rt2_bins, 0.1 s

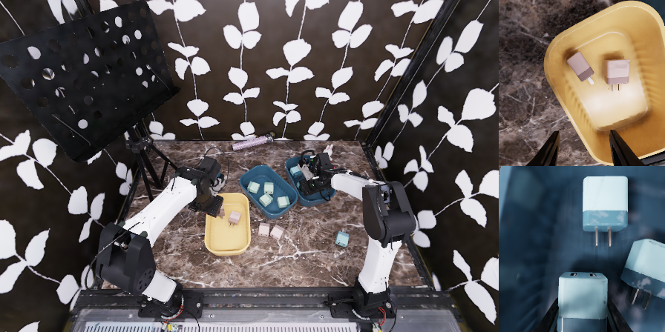R 442 -187 29, 41 21 -89, 42 -91 -3, 41. L 275 194 127, 15 -6 -99, -37 -93 0, 51. Camera -129 59 867, 64 0 -77, 0 -100 1

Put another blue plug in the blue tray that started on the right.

0 128 128 128 129 128 128 255 128 128 128 128 128 128 118
